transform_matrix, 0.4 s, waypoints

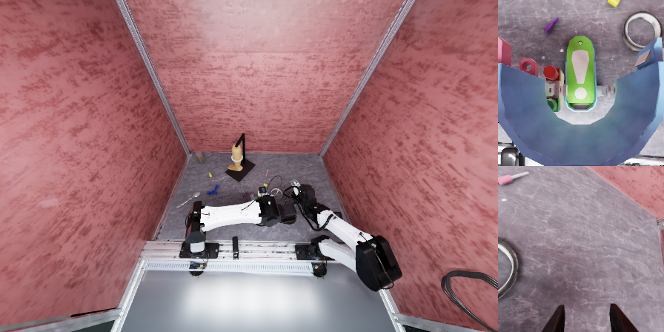R 318 -254 122, 84 -6 -55, 24 -85 47, 36. L 141 -16 208, 49 4 -87, 10 -100 1, 14. Camera -130 52 873, 64 0 -77, 1 -100 1
right matrix: 0.493 0.244 0.835 0.318 0.525 -0.849 -0.061 -0.254 0.694 0.469 -0.547 0.122; gripper: 0.036
left matrix: 0.867 0.099 0.488 0.141 0.090 -0.995 0.041 -0.016 0.490 0.008 -0.872 0.208; gripper: 0.014

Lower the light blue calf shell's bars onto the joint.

right matrix: 0.493 0.245 0.835 0.318 0.525 -0.849 -0.061 -0.254 0.694 0.469 -0.547 0.123
left matrix: 0.865 0.100 0.492 0.141 0.091 -0.995 0.042 -0.016 0.493 0.008 -0.870 0.193; gripper: 0.000
